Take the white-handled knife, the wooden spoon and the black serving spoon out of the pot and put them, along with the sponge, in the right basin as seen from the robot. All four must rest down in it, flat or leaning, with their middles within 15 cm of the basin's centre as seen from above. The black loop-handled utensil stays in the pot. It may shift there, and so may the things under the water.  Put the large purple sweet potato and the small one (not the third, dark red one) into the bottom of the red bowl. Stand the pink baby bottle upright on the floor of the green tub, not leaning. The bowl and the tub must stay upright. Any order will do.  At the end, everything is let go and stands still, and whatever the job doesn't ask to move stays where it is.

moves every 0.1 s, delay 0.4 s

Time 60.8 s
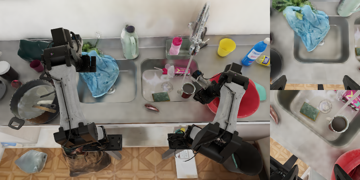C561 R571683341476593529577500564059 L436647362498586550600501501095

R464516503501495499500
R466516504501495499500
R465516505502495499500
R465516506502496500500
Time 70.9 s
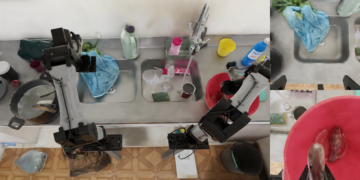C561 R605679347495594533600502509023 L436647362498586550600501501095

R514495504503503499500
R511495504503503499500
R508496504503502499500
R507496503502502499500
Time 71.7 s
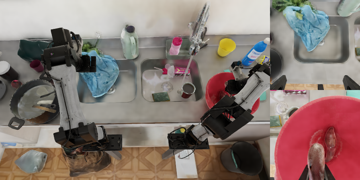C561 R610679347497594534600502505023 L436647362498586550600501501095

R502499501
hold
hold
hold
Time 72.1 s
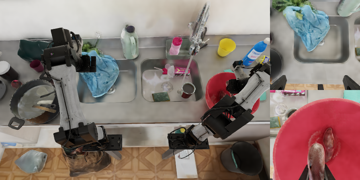C561 R611678348498594535600501504023 L436647362498586550600501501095

hold
R500515500
R501530500500501500500
R500539500
R499543499500502500500
R503542501501502498500
R503539501502502497500
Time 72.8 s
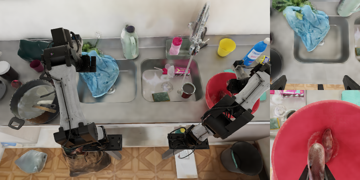C561 R612680348499593536600500503023 L436647362498586550600501501095

R504540502502502497500
R505541502502502497500
R504540502
R503538501
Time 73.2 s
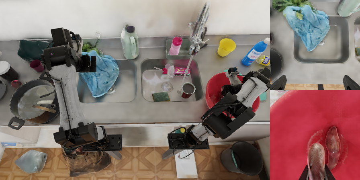C561 R611693348497594535600503501023 L436647362498586550600501501095

R503532501
R503527501
R502524500
R500519499
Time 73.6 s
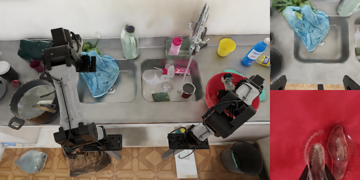C561 R611705348498593536600502500023 L436647362498586550600501501095

R499517498
R498515497
R497516496
R495517495
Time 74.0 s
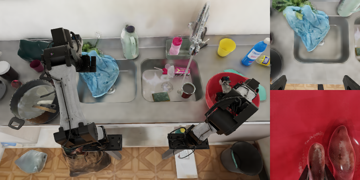C561 R612713349500593537600501499023 L436647362498586550600501501095

R495517495
R495516495
R495513495
R495510495
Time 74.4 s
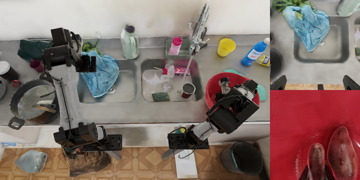C561 R613716349501593538600500499023 L436647362498586550600501501095

R495508495
R494508494
R494508494
R494507495
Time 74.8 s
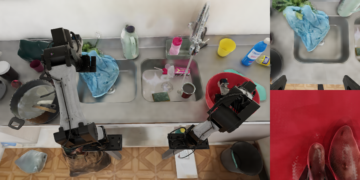C561 R613718349501592538600499499023 L436647362498586550600501501095

R497504497
R499502498
hold
hold
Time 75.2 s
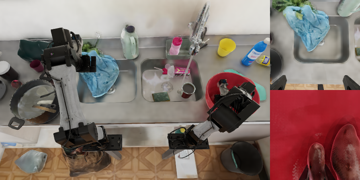C561 R612719349500593538600500499023 L436647362498586550600501501095

hold
R500500499499500500514 L487507497498495500460
R500500499499500500514 L474514493496489499460
R500500499499500500510 L466520491495486499460
L462522490494484498477
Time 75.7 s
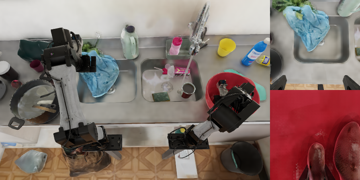C561 R612720348500593537600501499023 L436647362498586550600501501095

L462521490495484498487
L463520492495485499500
L463523492495485498500
L462524493494485498500
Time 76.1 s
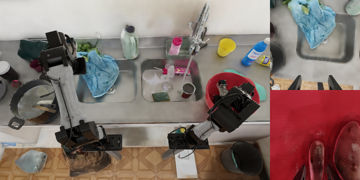C561 R612720348500593537600501499036 L429651360494589546599500512040

L462523492494484498500
R501485501 L461523492494484498500
R501470501 L461525491494483497500
R503459502 L462524490494483497500
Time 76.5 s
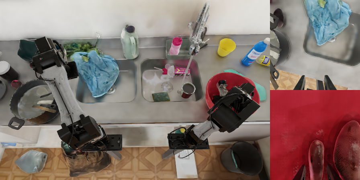C561 R612720348500593536600501499036 L417657356489591540596499528033

R503450502 L462525490494483497500
R501449500 L461525490494483497500
R499453497 L462524489494483497500
R498454496 L461525489494482497500
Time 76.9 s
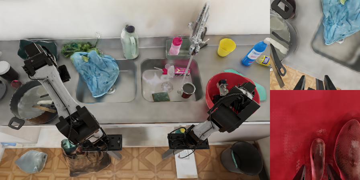C561 R612717348498594535600502499036 L406663353486593533590498543033

R498453495 L461525489494482497500
R499454495 L462523489495482497500
R499453495 L460521489495482497500
R499452494 L458519489496482497500
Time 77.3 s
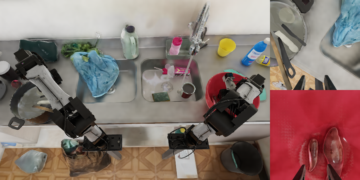C561 R614703349500593536600500499036 L394670350484595525581498558033

R499454494 L459516490496482497500
R499454494 L460518489496482497500
R498459494 L462519489496482496500
R498464494 L465518488497483496500
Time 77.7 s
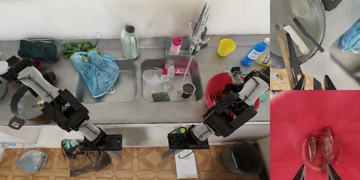C561 R615690349500593536600501498036 L383679346485598517570498571033

R497476495 L474513490497487497500
R496488496 L479511491498489497500
R495496497 L482508493498490497500
R497498499 L483509493498490497500
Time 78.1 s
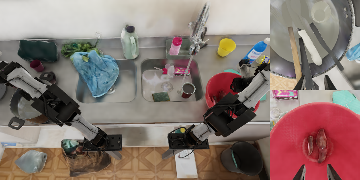C561 R617675349502593537600499498036 L371684344487598511557498582033

R499496500 L486510492497491496500
R500496501 L490510491497492496500
R500496501 L492508492497493496500
R501496502 L493508491497494496500
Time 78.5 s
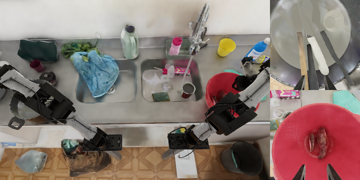C561 R616672347500594535600501498036 L363687342487599510549498587033

R500496502 L493508492497494496500
R500497502 L493508491497494496500
R499498501 L495508492497494496500
L497506493497496497500
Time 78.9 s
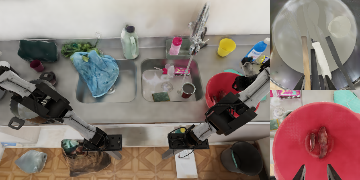C561 R616672347499594535600501498036 L360689341489599509543497590033

L500505493497497497500
L500504494497497497500
L500504494497497497500
L500504494497497498500
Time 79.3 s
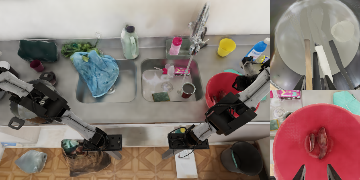C561 R616671347500593536600501499036 L357691341489599508540497592033

L501504494498498498500
L501503495
L501502497
L501502498
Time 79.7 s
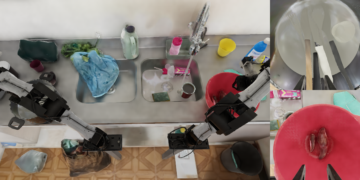C561 R616671347499593536600501499036 L357691341490599507539497592033

L501502500
hold
hold
L502514496499499497500
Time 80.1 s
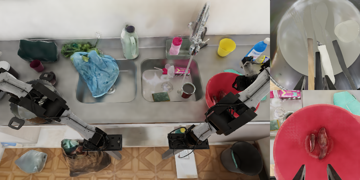C561 R616671347499593536600501499036 L357691339491599506537498593033

L503525492499499494500
L503531490498498492500
L501531494499499494500
L500525499
L500519503
L499515504
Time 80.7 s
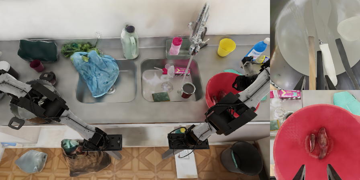C561 R616671347499593536600501499036 L358695337495600504536498593033

L498511504
L499511504
L499511504
L500512503
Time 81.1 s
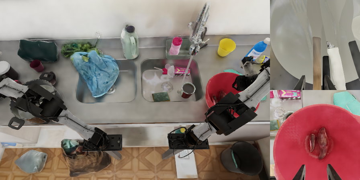C561 R616671347499593536600501499036 L358703335499600502535499594033

L501513503
L501511503
L501508503
L501506503
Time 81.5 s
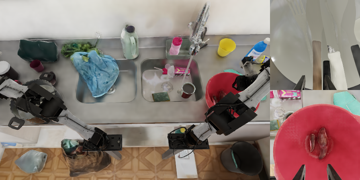C561 R616671347499593536600501499036 L357706336497600502535499594033

L502505502
L502504502
L503504502
L503504502
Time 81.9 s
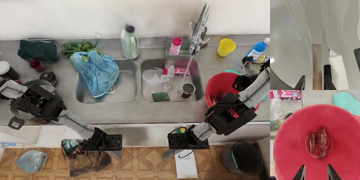C561 R616671347499593536600501499036 L357708336497600503535499594033

L503504502
L504503501
L504503501
L504503500
L504502500
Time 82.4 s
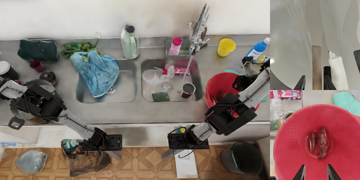C561 R616671347499593536600501499036 L357708336496600503535498594033

L504502500
L504502499
L504502499500500497492
L504502499500500497492
